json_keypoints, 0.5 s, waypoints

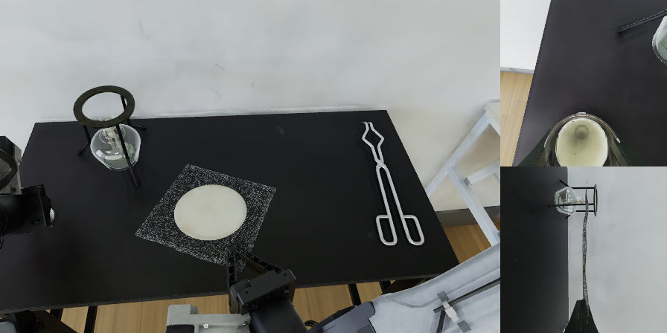R 105 -7 149, 92 36 -16, 17 1 99, 2. L 262 329 40, 62 9 -78, 15 -99 0, 49. Camera -83 10 573, 61 -9 -79, -9 -99 4
{"right": {"points": [-5.7, -50.5, 168.4, 102.7, -7.4, 137.9, 106.4, -7.2, 159.6]}, "left": {"points": [188.3, 318.0, 134.2, 267.6, 294.9, 40.6, 257.2, 362.8, 40.2]}}

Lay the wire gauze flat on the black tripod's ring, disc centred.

{"right": {"points": [105.9, 2.1, 272.9, 207.6, 57.1, 239.3, 211.5, 58.1, 258.9]}, "left": {"points": [188.5, 318.0, 134.2, 267.0, 300.0, 40.6, 258.2, 357.7, 40.3]}}
